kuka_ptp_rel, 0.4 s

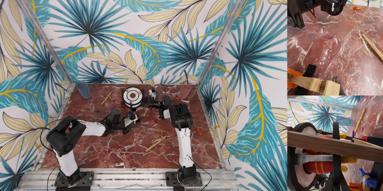R joints 10 140 74 74 -70 85, 471 -59 116, 17 98 5, 20 1 -98, 9. L joints -35 106 45 25 33 21, 305 -23 67, 23 -83 -50, -96 -28 2, 0. Camera -110 -60 911, 63 -2 -78, 0 -100 2

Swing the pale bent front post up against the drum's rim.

R: GRIP(0.0)
L: PTP_REL {A1 0.94, A2 -1.57, A3 8.61, A4 -15.93, A5 0.35, A6 2.88}
